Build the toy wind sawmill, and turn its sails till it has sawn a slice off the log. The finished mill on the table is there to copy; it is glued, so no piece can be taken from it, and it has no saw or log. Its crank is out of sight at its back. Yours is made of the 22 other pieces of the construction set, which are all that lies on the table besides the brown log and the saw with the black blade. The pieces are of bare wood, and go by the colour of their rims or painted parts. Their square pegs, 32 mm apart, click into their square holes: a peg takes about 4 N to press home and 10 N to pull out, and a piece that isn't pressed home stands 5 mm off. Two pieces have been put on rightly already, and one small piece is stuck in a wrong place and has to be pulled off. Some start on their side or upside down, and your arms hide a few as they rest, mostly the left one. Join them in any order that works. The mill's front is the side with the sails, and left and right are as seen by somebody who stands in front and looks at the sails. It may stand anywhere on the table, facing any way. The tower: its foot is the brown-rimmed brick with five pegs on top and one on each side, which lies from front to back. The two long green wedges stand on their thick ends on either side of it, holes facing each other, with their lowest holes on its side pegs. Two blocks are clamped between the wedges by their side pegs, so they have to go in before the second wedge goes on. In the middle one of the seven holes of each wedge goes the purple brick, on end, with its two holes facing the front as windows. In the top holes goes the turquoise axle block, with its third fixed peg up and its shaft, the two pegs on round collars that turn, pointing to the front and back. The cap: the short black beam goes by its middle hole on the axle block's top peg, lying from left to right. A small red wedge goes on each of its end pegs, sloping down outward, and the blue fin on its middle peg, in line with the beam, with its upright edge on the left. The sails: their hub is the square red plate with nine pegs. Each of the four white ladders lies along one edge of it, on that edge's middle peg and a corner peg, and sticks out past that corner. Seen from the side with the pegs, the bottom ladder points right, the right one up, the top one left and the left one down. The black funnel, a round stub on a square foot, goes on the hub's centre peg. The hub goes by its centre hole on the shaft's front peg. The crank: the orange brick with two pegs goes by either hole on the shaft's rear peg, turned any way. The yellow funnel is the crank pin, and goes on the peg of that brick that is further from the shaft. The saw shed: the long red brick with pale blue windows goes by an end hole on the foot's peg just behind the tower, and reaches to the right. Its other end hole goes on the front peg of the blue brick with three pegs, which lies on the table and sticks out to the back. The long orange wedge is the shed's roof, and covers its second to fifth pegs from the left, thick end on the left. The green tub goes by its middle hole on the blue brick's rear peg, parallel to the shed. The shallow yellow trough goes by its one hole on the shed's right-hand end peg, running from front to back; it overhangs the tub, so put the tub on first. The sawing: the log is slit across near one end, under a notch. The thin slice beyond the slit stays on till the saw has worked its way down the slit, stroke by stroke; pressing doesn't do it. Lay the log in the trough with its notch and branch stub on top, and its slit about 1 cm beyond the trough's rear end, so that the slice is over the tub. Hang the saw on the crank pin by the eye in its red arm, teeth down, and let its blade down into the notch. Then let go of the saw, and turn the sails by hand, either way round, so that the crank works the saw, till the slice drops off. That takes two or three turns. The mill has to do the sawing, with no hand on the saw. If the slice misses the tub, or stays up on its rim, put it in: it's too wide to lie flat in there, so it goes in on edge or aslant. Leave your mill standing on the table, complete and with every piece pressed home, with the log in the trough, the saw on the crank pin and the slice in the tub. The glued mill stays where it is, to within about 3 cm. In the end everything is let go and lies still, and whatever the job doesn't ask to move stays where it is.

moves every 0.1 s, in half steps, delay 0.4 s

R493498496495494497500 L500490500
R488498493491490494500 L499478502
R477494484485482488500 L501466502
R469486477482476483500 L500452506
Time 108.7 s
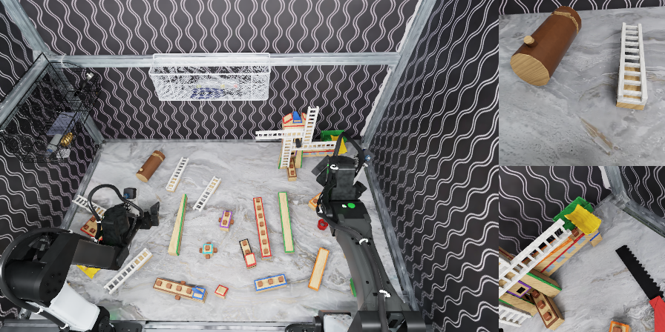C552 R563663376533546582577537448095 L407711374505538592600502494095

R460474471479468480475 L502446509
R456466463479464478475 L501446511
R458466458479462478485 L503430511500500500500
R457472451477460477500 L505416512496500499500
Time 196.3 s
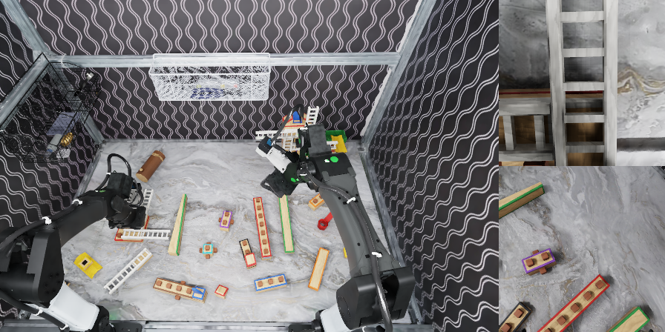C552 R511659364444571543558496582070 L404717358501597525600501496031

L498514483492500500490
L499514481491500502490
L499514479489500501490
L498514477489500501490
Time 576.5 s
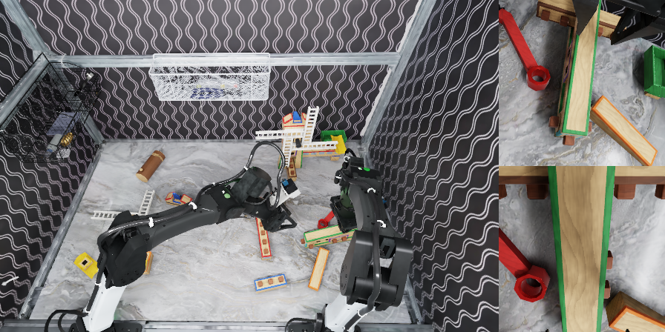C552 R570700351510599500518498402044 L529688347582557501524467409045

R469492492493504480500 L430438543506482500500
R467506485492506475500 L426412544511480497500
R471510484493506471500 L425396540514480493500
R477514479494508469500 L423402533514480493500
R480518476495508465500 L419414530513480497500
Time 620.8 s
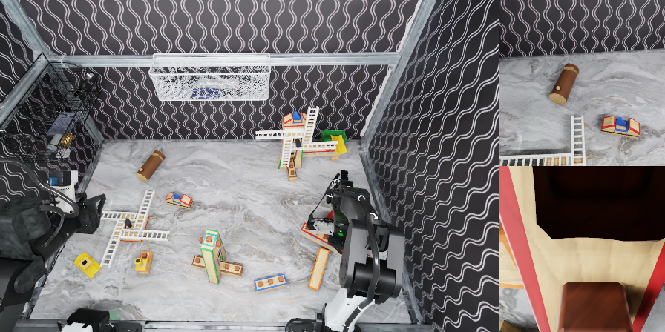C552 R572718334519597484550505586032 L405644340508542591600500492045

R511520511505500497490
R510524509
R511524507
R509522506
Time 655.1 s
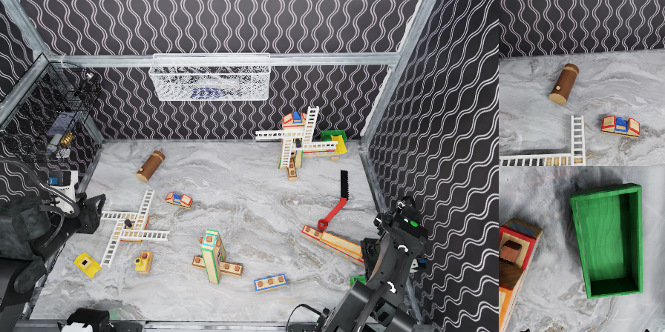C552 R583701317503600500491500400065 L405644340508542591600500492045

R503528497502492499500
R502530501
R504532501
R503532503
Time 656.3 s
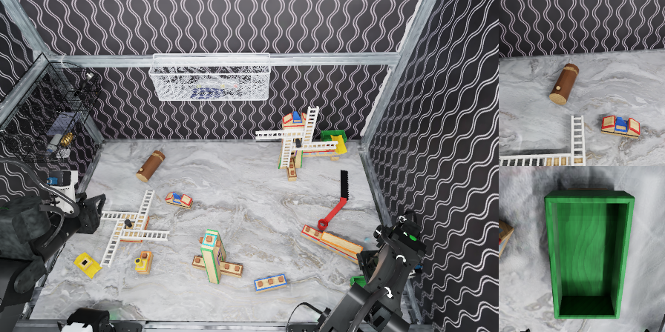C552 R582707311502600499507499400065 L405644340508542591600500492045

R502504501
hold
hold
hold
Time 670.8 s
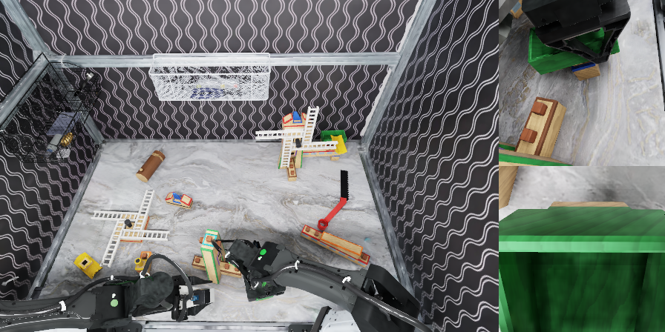C552 R505715303499600503597500523052 L471701299578557527510531405045

hold
hold
hold
hold
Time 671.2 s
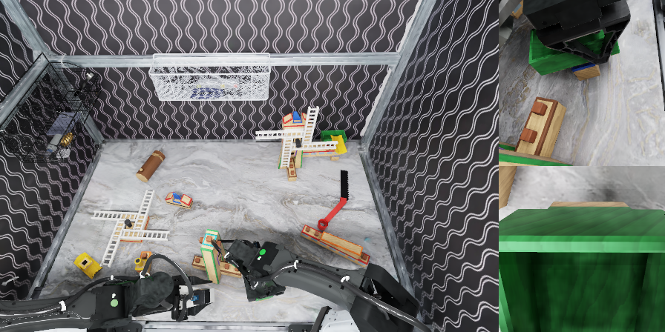C552 R505715304499600502597500523052 L471701299578557527510531405045

hold
R503502497
R503504495499500498490
R505506495
R508506494497500497490
R510508494
R510510492495500497490
R511510489495500497490
R512512487495500495490
R512510487495500497490
R511508489495500497490
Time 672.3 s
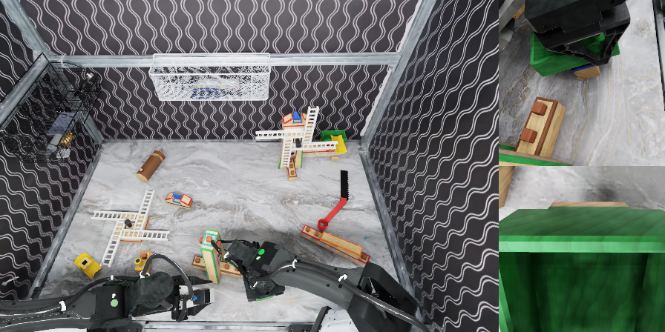C552 R505716304500600502597500523052 L471701299578557527510531405045

R511508490495502497490
R511508489495500497490
R511508489495500497490
R511508489495500497490
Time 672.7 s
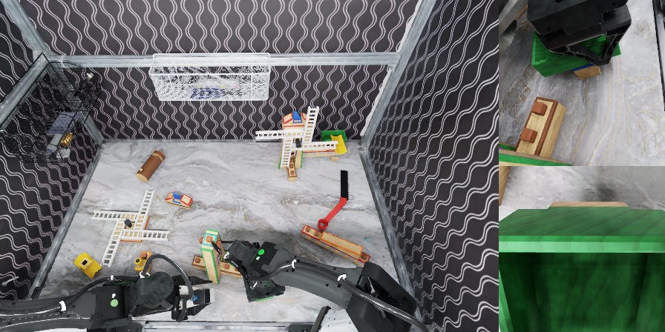C552 R506717303501600502597499523052 L471701299578557527510531405045

R509508488495500497490
R509508488495500497490
R511508489495500497490
R511508489495500497490
R511508489495500497490
R511508489495500497490
R511508489495500497490
R506504493497500497490
R501502498500500500490
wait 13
R502490499
R502476499
R502460509500494500490
R503446519500490500490
R502444548501476502490
R502452571501462502490
R511468584501450502490
R514476587500442500490
R509478560501452502490
R510478563503450505490
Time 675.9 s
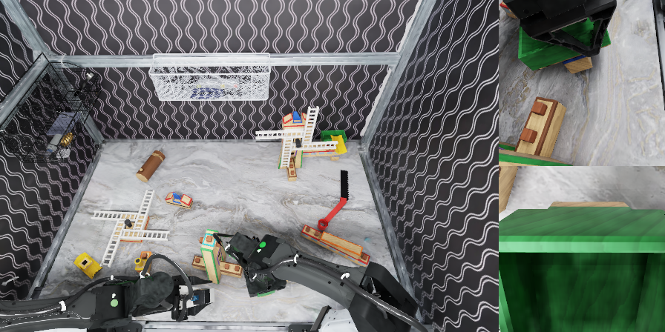C552 R507712307501600501596499527052 L471701299578557527510531405045

R515480568505450505490
R510480563505458505490
R512482563505462505490
R510484556507462506490
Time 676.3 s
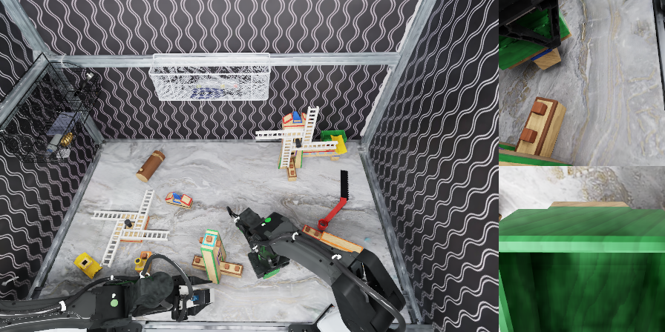C552 R510712318502600499590498543052 L471701299578557527510531405045

R508484556507466506490
R504494547507474506490
R494500538509480506490
R490504530509484506490
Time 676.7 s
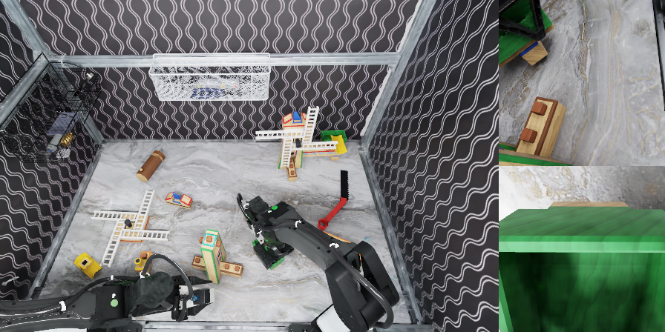C552 R514712325503600498580499560052 L471701299578557527510531405045

R491504527507490506490
R495502519505494505490
R496506514503496505490
R497508510503498505490
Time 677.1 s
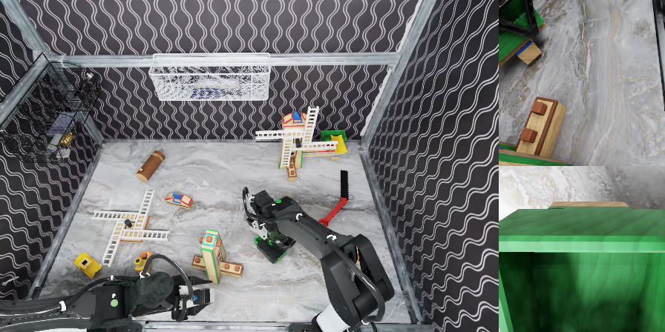C552 R517714329502600499573499569052 L471701299578557527510531405045

R495510509
R494510509
R494506509
R494504507
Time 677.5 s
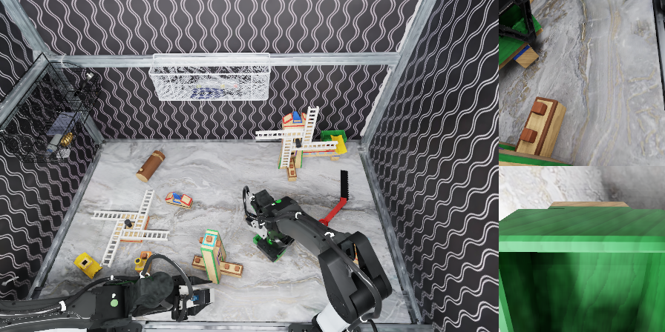C552 R516715331501600500571499571052 L471701299578557527510531405045

R494504507
R494504507
R494504507
R494504507
R494506507
R494506507
R494504507
R494504507
R494504507
R494504507
R494504507
R497504503
R499502502502500501490
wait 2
R498502501500500500514
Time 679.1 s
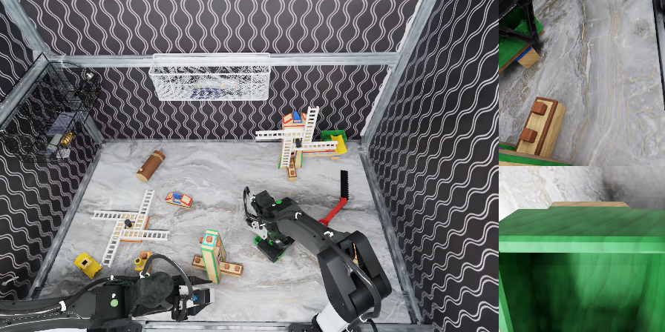C552 R517716331501600500570499571052 L471701299578557527510531405045

R498502501500500500514
R498502501500500500513
R500494500
R500490500
R500490500
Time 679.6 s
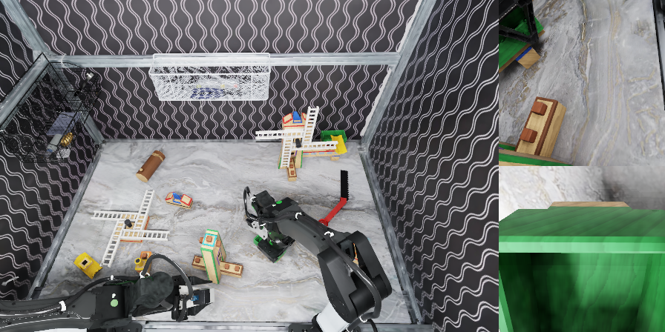C552 R517717331501600500570499571058 L471701299578557527510531405045

R501486498
R501480496
R501468496
R500456500
R499442504
R498436506
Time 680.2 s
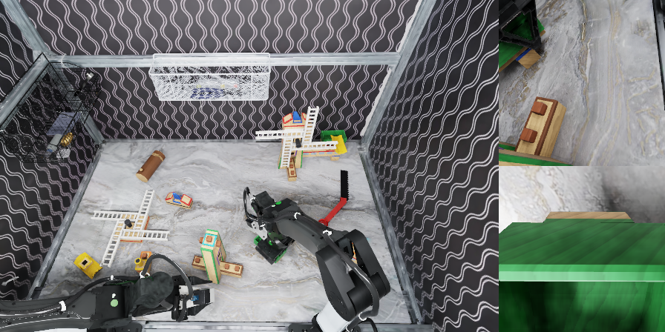C552 R517718331501600500570499571065 L471701299578557527510531405045

R499438504
R500442500
R501456498
R501468496
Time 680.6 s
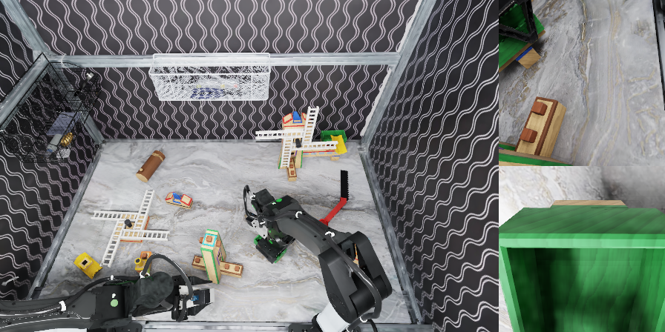C552 R517715331502600499570500571065 L471701299578557527510531405045

R503478497
R502482499
R499482502
R499482502
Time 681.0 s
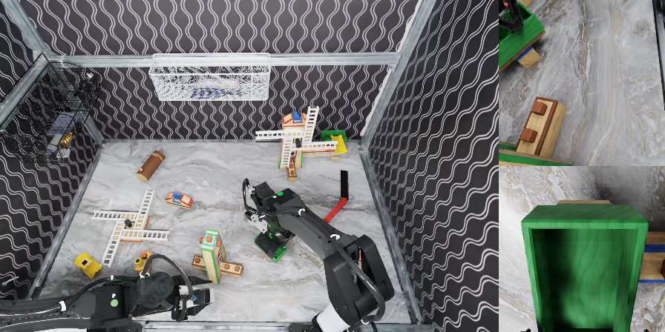C552 R516708332501600500570499571065 L471701299578557527510531405045

R499484504
R499488504
R499496502
hold
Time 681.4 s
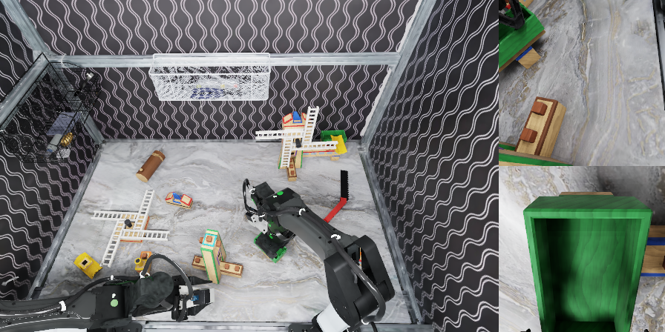C552 R517707331502600499570500571065 L471701299578557527510531405045

hold
hold
R503484503
R507468506499498502500
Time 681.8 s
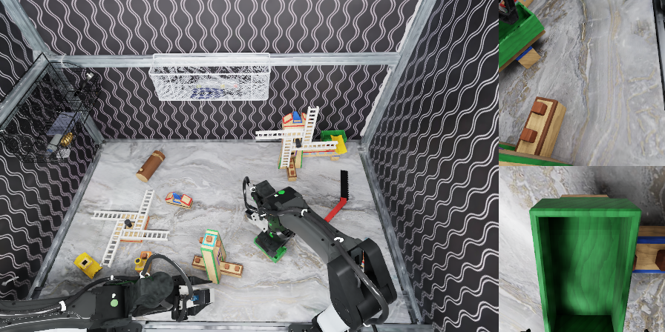C552 R516705332501600500570499571065 L471701299578557527510531405045

R529472522500492508481
R555486535500486515481
R555500527499486512488
R553506527500478515500
R549510527503472519500
R535510524503474519500
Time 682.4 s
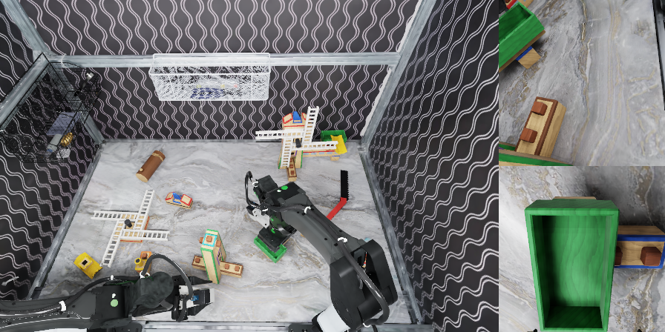C552 R517702334500600502570499572057 L471701299578557527510531405045

R549512527507476519500
R551516526509472519500
R546518523509474519500
R556520521512474518500
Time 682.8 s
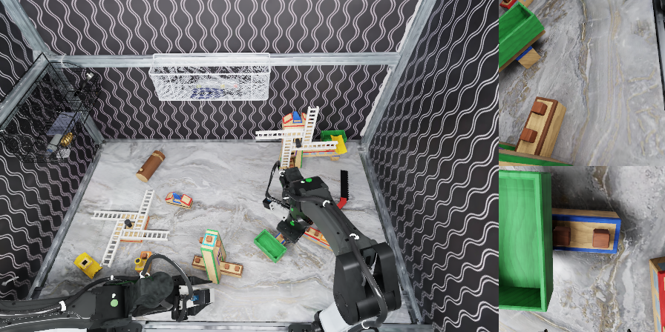C552 R530701339494600501567503574046 L471701299578557527510531405045

R552522516512472516500
R548524515512474516500
R528522510509480513500
R517526507510480511500
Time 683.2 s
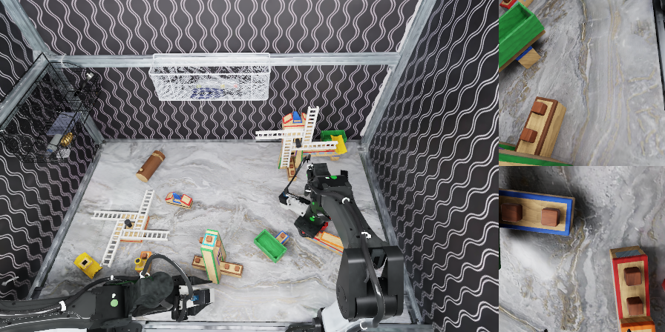C552 R541701344488599506561503579046 L471701299578557527510531405045

R513532506508482510500
R515534504505486512500
R517530507506488510500
R503534505504490509500
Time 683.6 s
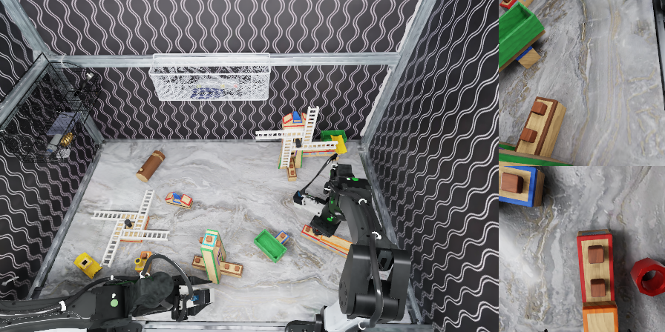C552 R551702346483598511555500583046 L471701299578557527510531405045

R491538502500492508500
R485542500497494510500
R485540502498496508500
R485540502498496508500
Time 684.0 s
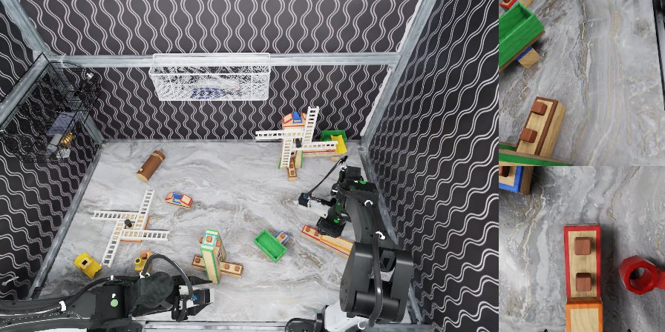C552 R555703347481597515551497586046 L471701299578557527510531405045

R485534500498498508500
R488530499496498507500
R488526499495498509500
R486524496495498509500
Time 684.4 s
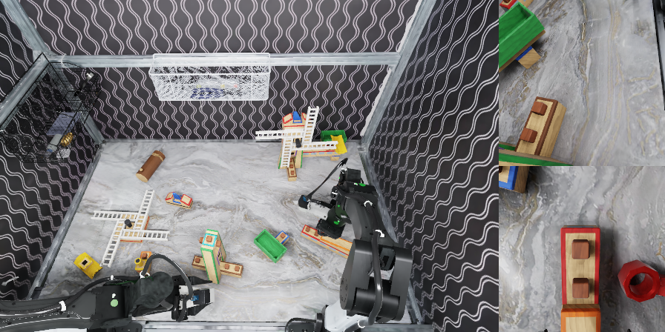C552 R555706347481597515549496587046 L471701299578557527510531405045

R486522496495498509500
R486522496496498507500
R489520495496498507500
R493512496
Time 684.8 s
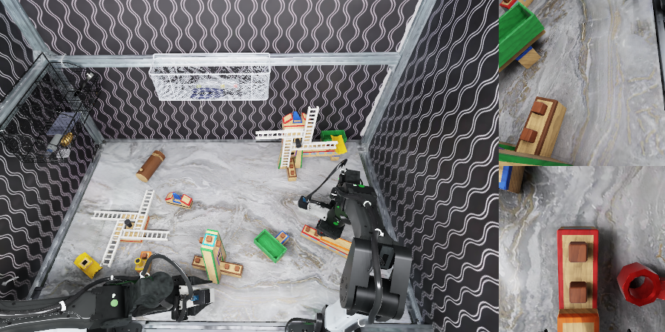C552 R555708347481597515549496587046 L471701299578557527510531405045

R496504499
hold
hold
hold
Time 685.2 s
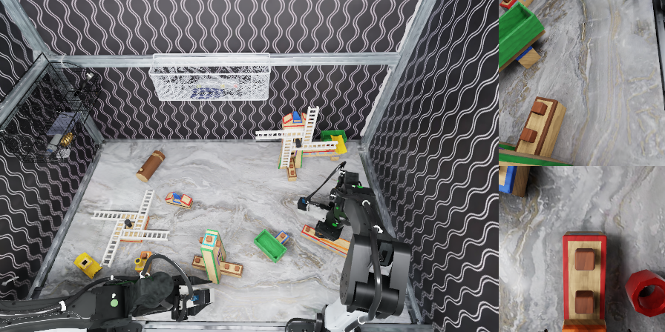C552 R554710347478597514549499587046 L471701299578557527510531405045

hold
R499508502
R497514503501502498500
R496522507
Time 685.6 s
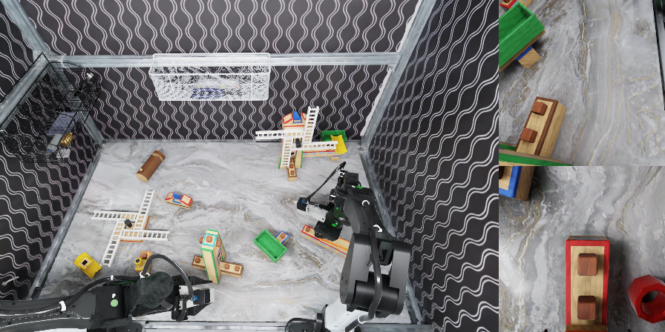C552 R553710347477596514548499588046 L471701299578557527510531405045

R496524507
R497524512
R497524510
R495524509
R495526509
R496526507
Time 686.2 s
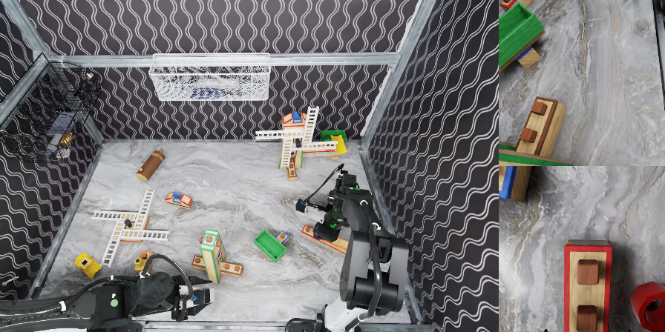C552 R553713347477596514548499588046 L471701299578557527510531405045

R496524507
R497522505
R496520507
R497516505
